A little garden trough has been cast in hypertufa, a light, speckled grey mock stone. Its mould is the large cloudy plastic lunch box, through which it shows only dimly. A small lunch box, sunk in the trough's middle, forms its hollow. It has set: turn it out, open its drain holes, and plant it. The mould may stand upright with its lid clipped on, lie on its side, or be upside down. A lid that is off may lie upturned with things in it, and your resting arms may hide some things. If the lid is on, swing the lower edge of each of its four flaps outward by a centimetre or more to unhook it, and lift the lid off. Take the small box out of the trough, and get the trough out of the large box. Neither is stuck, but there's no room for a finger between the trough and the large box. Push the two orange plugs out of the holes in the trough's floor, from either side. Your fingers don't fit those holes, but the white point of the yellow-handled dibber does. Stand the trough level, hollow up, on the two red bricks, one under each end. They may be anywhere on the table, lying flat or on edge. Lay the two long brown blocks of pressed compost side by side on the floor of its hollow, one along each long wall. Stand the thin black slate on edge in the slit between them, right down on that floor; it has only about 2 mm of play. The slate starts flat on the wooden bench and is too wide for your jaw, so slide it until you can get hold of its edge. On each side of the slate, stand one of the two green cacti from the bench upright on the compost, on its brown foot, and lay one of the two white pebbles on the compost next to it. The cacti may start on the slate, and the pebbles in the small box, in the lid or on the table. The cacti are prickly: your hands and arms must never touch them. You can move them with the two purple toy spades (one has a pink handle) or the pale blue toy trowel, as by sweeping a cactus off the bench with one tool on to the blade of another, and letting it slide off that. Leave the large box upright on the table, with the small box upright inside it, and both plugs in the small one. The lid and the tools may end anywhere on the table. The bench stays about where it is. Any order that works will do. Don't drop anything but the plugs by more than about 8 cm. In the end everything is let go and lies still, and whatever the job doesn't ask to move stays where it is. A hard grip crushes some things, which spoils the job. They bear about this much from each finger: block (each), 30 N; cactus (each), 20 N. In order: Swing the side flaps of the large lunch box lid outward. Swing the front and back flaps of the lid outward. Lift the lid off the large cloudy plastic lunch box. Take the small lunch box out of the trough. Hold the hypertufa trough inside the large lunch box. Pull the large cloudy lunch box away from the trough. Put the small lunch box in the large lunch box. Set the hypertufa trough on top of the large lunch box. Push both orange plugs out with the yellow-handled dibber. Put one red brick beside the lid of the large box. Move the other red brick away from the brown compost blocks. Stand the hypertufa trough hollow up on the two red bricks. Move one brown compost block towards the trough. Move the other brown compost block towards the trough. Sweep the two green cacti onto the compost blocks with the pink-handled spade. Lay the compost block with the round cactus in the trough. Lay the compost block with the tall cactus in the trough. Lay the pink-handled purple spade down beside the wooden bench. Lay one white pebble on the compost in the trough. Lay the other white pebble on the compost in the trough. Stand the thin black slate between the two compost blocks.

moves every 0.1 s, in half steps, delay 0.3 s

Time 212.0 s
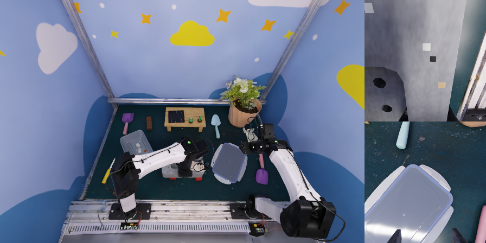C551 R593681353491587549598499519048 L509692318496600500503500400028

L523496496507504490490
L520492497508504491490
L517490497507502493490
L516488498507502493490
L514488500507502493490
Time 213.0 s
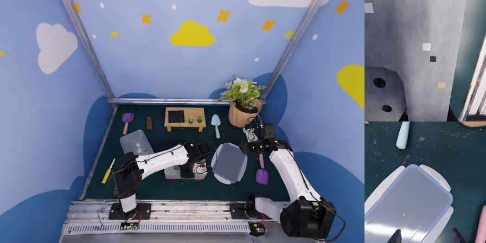C551 R593681353491587549598499519048 L512695317497600500500500400028

L500488503
L497492503
L497496503
hold
hold
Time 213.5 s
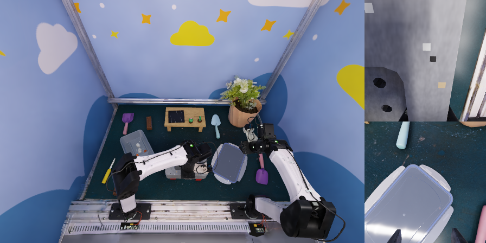C551 R593681353491587549598499519048 L513693317500600502500502400028

hold
L499510501
L497516500
L497522500
L500520500
L501518501
L503518503
L503522503
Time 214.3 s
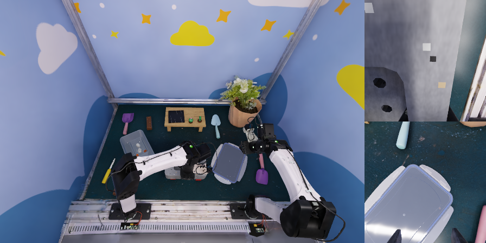C551 R593681353491587549598499519048 L512695317499600502500502400028

L501518501
L503512503
L503508503
L501506501500500500519
L500506500500502500519
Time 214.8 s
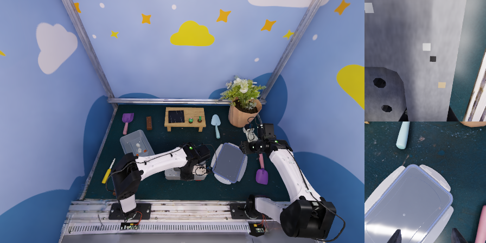C551 R593681353491587549598499519048 L512698317499600502500502400028

L500506500500502500517
L500510494
L497514492494500503500
L497514492493500504500
L496512493494500503500
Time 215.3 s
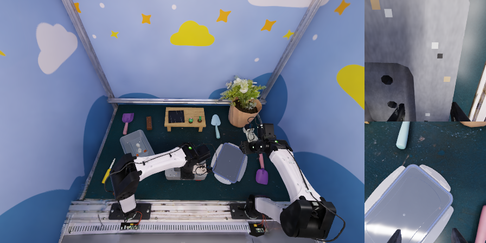C551 R593681353491587549598499519048 L513697318501600505500505400046

L497510494
L500510494
L501508496
L500506497
L501504499
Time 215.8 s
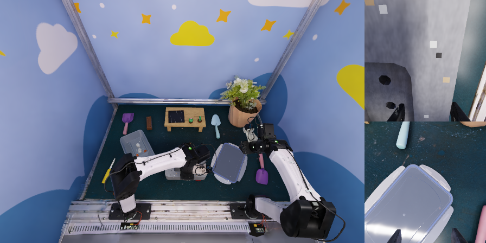C551 R593681353491587549598499519048 L513697318501600504500504400046

hold
hold
hold
hold
hold
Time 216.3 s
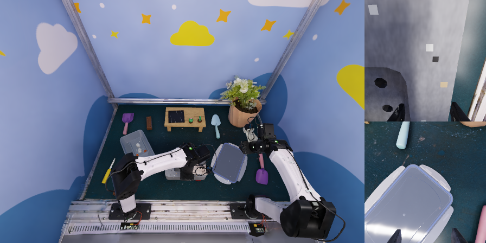C551 R593681353491587549598499519048 L513698317500600503500503400046

L497468500
L494434500
L479416499500488497500
L459410497498476493500
L423430491496464493500
L406438489495456490500
L425460487498464493500
L425476484497464494500
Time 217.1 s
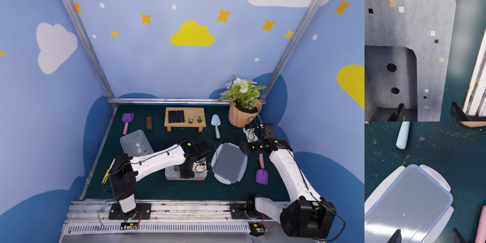C551 R593681353491587549598499519048 L510688318503600503507502400046

L423484485497460492500
L435488491497466492500
L432482494502462489500
L429484491502462489500
L439490492501466490500
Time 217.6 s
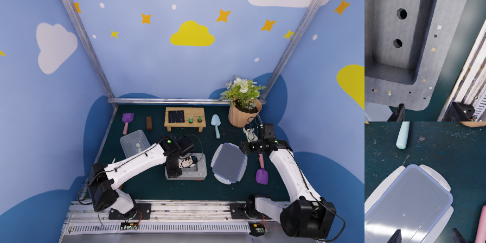C551 R593681353491587549598499519048 L494683316506600502530500405046

L435488494502464489505
L429492491502464489505
L439496492503468491500
L435494491505468491500
L430498489505466489500
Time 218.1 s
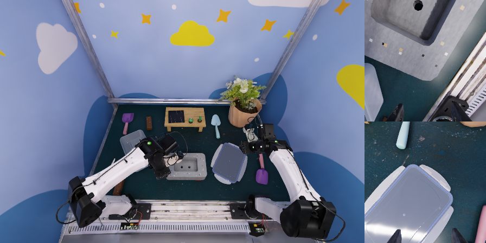C551 R593681353491587549598499519048 L481682315511599504550498414050

L437500491503468491500
L433500489505468491500
L433502489507470493500
L442506489505474494500
L437504488505474494500
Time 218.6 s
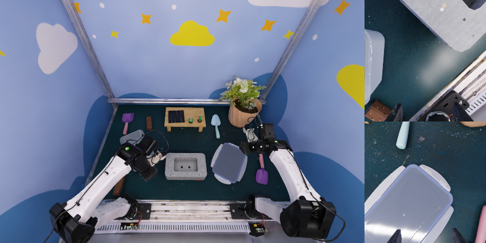C551 R593681353491587549598499519048 L466682314515598511571497429050

L433508489507474493500
L442510489505478494500
L442510486508480494500
L440512488511480494500
L449512490510480495500
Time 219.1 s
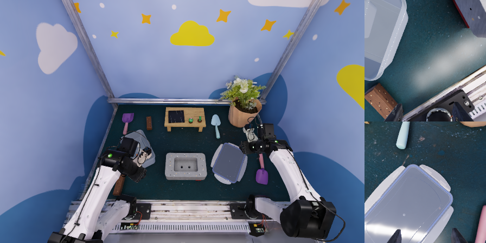C551 R593681353491587549598499519048 L452684314515597518586497449050

L449516490510484495500
L446520493513484495500
L450516497513482498500
L450522500516484501500
L448526506520484502500
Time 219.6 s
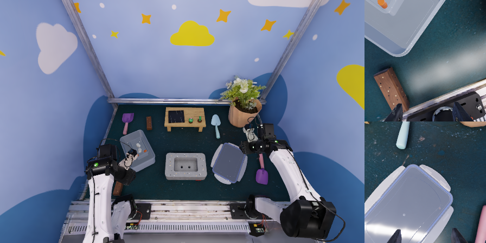C551 R593681353491587549598499519048 L440687311513596525594496467050

L451522506518482501500
L456528508519484504500
L465530514517488505500
L464536510516482504500
L469522512514486505500
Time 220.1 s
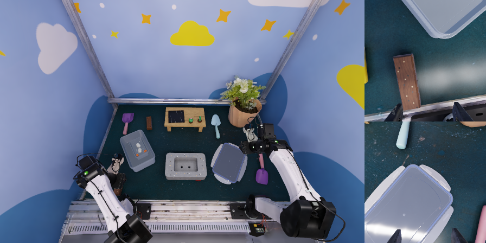C551 R593681353491587549598499519048 L429693310508594532599497484050

L475516515514490508500
L483518515513494507500
L488520510511492505500
L488516510510492504500
L488510510510492504500
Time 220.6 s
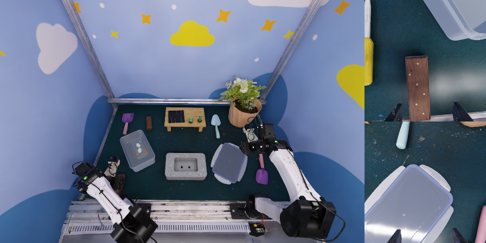C551 R593681353491587549598499519048 L425700310505593536600498493050

L488510510510492504500
L489512509509490503500
L490512507509490503500
L492506509509492503500
L492500509507494504500
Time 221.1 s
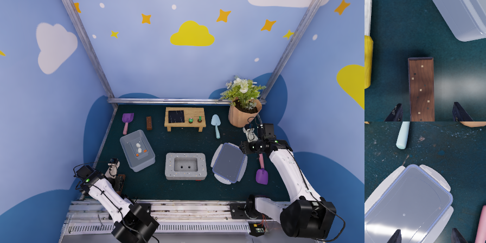C551 R593681353491587549598499519048 L424705310503593538600499496050

L495496509507496504500
L495494509507496504500
L497496506506496503500
L497496506506498500500
L499496504
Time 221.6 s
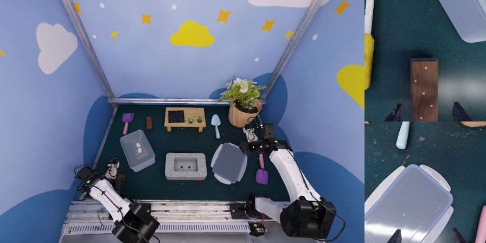C551 R593681353491587549598499519048 L423706310501592539600500498050

L499498504
hold
hold
hold
hold
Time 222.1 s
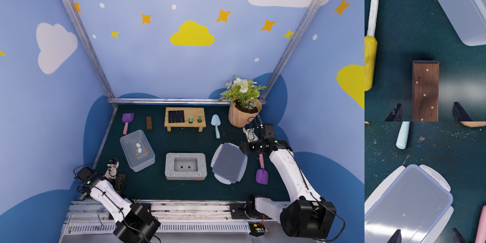C551 R593681353491587549598499519048 L423705311501591541600500499050

hold
L500516497
L500530497
L500532497
L497528500
L492520503502504504500
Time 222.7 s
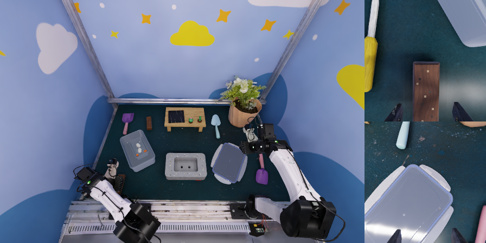C551 R593681353491587549598499519048 L423708311502591541600498500050

L492520503502504504500
L494516503
L494514503
L494514503
L496516502
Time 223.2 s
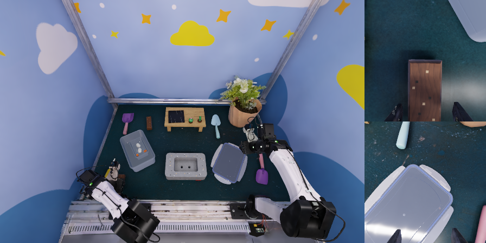C551 R593681353491587549598499519048 L423713311502591540600498499050

L499516501
L497510503
L497504503
L497500503
hold
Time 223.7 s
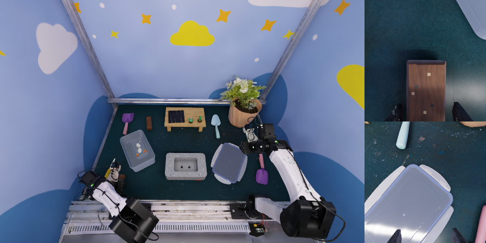C551 R593681353491587549598499519048 L423716311502591541600499499050

L500500500500502503495
L500500500499502501495
L500500500500502500492
L500500500499500501492
L500500500499500501492
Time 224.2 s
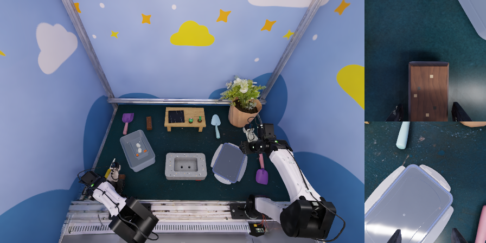C551 R593681353491587549598499519048 L422716311501591541600499499046

L500500500500500500492
L499500499500500500492
L499500499500500500495
L500500500500500500495
L500500500500500500495
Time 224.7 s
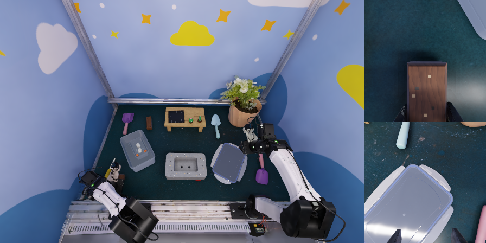C551 R593681353491587549598499519048 L422716311501591541600500499035

L500500500500500500506
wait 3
L497462497
L496422496500502500500
L499382499501506501500
L507362501501510501500
L546372510498514496500
L580388517495516490500
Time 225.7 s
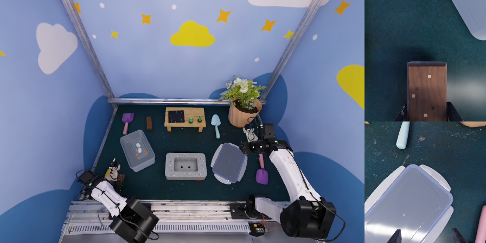C551 R593681353491587549598499519048 L421708311501591541600500498035

L596418524494512489500
L587440521493500490500
L571454520493490493500
L539468514493482496500
L533468523496480499500
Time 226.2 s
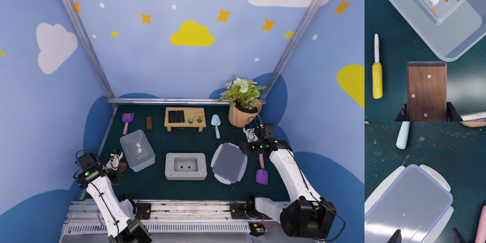C551 R593681353491587549598499519048 L435685318508590542598501478035

L536468531499482501500
L555464544500490503500
L534466540506486503500
L531466549509482503500
L538468553510484504500
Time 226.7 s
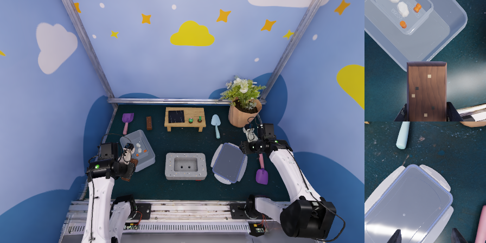C551 R593681353491587549598499519048 L449681321512592536596497474035

L560464562511492502500
L543466554513490501500
L540468557516486501500
L547470561513490501500
L566466567516496501500
